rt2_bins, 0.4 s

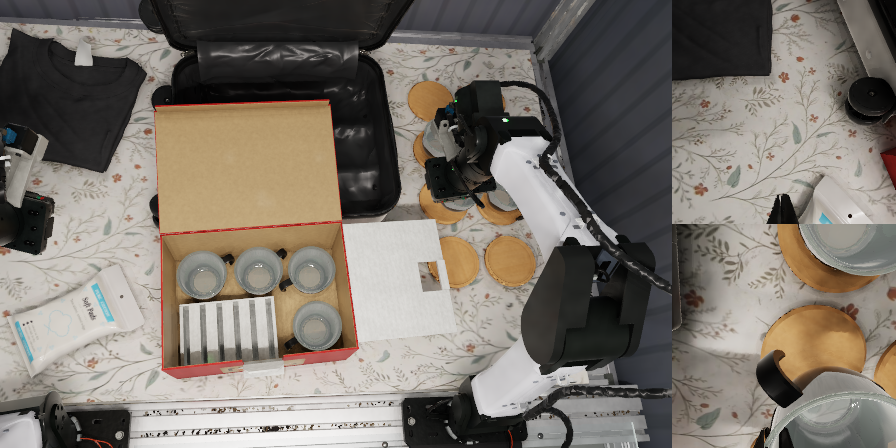R 367 -290 89, 17 1 -99, 16 -99 2, 6. L 292 306 182, 54 -15 -83, -26 -97 1, 0. Camera 1 7 886, 35 -13 -93, -4 -99 12

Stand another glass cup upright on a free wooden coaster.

0 128 127 121 128 128 128 255 128 128 128 128 128 128 255
